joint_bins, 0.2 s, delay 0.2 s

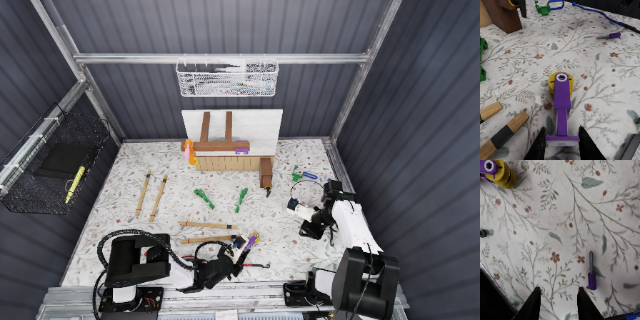R joints -14 72 46 -64 -19 -66, 193 -295 92, 8 31 -95, 80 -58 -12, 34. L joints -80 110 30 51 -31 -16, 151 -75 31, 63 -65 -43, -72 -69 -1, 29. Camera -131 -53 891, 64 -2 -77, -2 -100 0

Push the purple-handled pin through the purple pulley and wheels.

103 136 126 129 117 99 92 128 128 128 128 128 128 76
